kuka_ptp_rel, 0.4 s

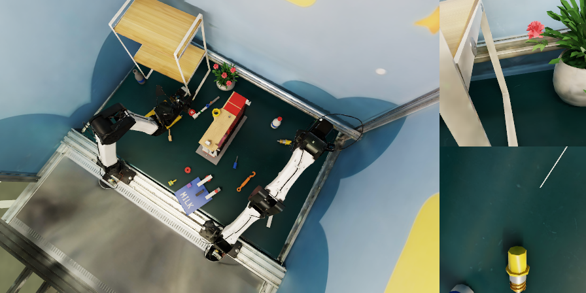R joints -7 145 152 -77 1 62, 551 -380 132, 33 -9 -94, -89 -36 -28, 43. L joints -17 120 47 69 -17 7, 502 188 97, 99 -3 -9, -5 -99 -14, 34. Camera 183 -180 1007, 18 11 -98, 53 -84 1

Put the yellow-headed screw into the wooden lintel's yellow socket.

R: GRIP(42.3)
L: PTP_REL {A1 -0.07, A2 0.31, A3 0.00, A4 0.65, A5 0.26, A6 0.33}
L: GRIP(34.3)
